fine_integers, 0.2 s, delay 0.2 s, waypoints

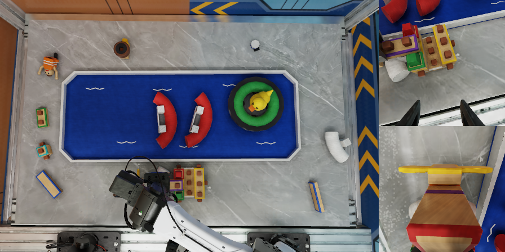R 194 74 77, 5 2 -100, 100 2 5, 31. L 80 -16 100, 64 -13 -75, -22 -98 -1, 52. Camera 301 -10 860, 10 -1 -100, 1 -100 1
19363,7382,7684,21792,22328,718,3129,8039,-1556,9990,28664,-3264,10737,5230

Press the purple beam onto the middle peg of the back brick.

19455,7737,4748,21920,22505,-318,0,8023,-1555,10026,28718,-3198,10672,5304
